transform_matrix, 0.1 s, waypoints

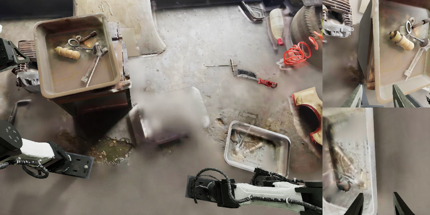R 92 -529 122, 28 -26 -93, -94 13 -32, 44. L 273 437 462, 39 -21 -90, 39 -84 37, 45. Camera 21 0 1057, 31 -4 -95, 18 -98 10
right matrix: -0.206 -0.938 0.279 0.092 -0.957 0.135 -0.255 -0.529 0.202 -0.320 -0.926 0.122; gripper: 0.044
left matrix: 0.833 0.394 0.390 0.273 0.497 -0.842 -0.211 0.437 0.245 0.369 -0.897 0.462; gripper: 0.045

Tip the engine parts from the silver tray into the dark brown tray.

done
